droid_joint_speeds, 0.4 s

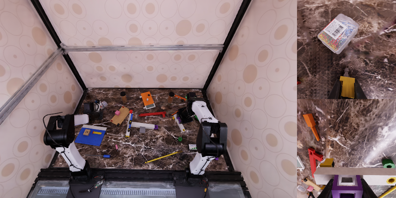R joints -2 100 77 -60 -15 64, 342 -273 106, 13 25 -96, -90 -38 -22, 38. L joints 5 107 52 6 6 7, 442 335 26, 66 -3 -75, -5 -100 0, 21. Camera -121 -72 885, 64 2 -77, 2 -100 -1

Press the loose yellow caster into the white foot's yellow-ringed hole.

[0.00, 0.00, 0.00, 0.00, 0.00, 0.00, 1.00, 0.00, 0.00, 0.00, 0.00, 0.00, 0.00, 0.83]
